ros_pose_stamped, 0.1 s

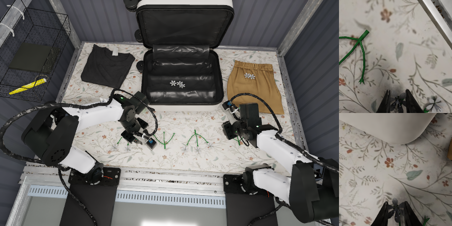R 243 -226 42, 48 28 -83, 50 -87 0, 22. L 153 133 37, -18 -27 -95, -79 61 -2, 22. Camera -144 1 862, 47 2 -88, 6 -100 0
right_pose: {position: {x: 0.2432, y: -0.2257, z: 0.0415}, orientation: {x: -0.925, y: -0.246, z: -0.279, w: 0.075}}
right_gripper: {position: 0.0220}
left_pose: {position: {x: 0.1533, y: 0.1326, z: 0.0372}, orientation: {x: 0.434, y: -0.886, z: 0.082, w: 0.141}}
left_gripper: {position: 0.0217}

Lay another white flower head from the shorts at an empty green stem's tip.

right_pose: {position: {x: 0.2438, y: -0.2248, z: 0.0410}, orientation: {x: -0.925, y: -0.246, z: -0.280, w: 0.076}}
right_gripper: {position: 0.0189}
left_pose: {position: {x: 0.1417, y: 0.1349, z: 0.0328}, orientation: {x: 0.436, y: -0.883, z: 0.072, w: 0.159}}
left_gripper: {position: 0.0182}
